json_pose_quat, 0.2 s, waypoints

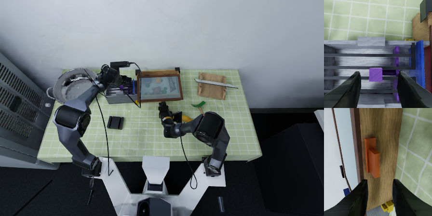R 313 -45 78, 85 22 -47, -47 -6 -88, 26. L 427 187 155, 46 2 -89, 8 -100 1, 40. Camera -142 -29 938, 46 -2 -89, 0 -100 2
{"right": {"position": [0.313, -0.045, 0.078], "rotation": [0.416, -0.664, 0.543, -0.303], "gripper": 0.026}, "left": {"position": [0.427, 0.187, 0.155], "rotation": [0.002, -0.971, -0.040, -0.235], "gripper": 0.040}}

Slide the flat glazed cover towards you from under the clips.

{"right": {"position": [0.319, -0.042, 0.086], "rotation": [0.432, -0.655, 0.541, -0.304], "gripper": 0.025}, "left": {"position": [0.430, 0.190, 0.152], "rotation": [0.007, -0.971, -0.040, -0.237]}}
